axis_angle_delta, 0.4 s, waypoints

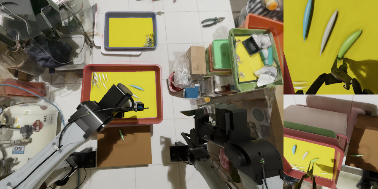R 178 -222 402, 23 42 -88, -97 -1 -26, 92. L 293 43 353, 33 -13 -94, -93 10 -34, 65. Camera 218 -35 912, 17 -4 -98, -5 -100 3

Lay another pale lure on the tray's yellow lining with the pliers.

right position: 0.0 0.0 0.0; rotation: 0.23 -0.79 0.56 0.1; gripper: 9.2
left position: 0.2 0.0 1.0; rotation: -0.46 -0.89 0.01 0.2; gripper: 6.4
